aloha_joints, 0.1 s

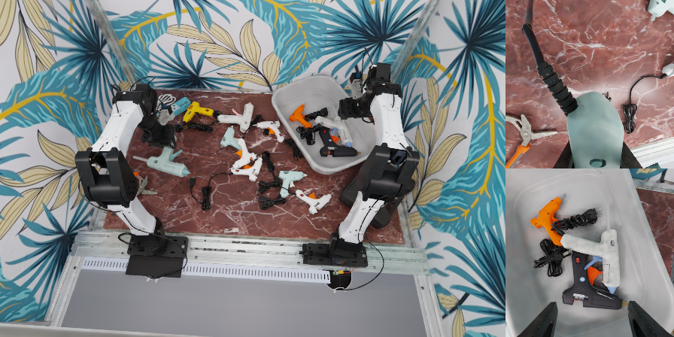R joints -8 107 103 -57 -9 -16, 465 -344 211, 49 10 -87, 18 -98 -1, 65. L joints 4 96 85 -75 12 8, 317 289 166, 7 -20 -98, -9 -98 20, 32. Camera -188 -31 951, 48 2 -88, 5 -100 0
[0.070, 1.671, 1.482, -1.313, 0.214, 0.138, 0.34, -0.142, 1.869, 1.806, -0.995, -0.164, -0.279, 0.70]

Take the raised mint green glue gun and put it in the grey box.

[0.117, 1.608, 1.677, -1.458, 0.561, 0.081, 0.00, -0.074, 1.527, 1.324, -0.487, -0.367, -0.171, 0.72]
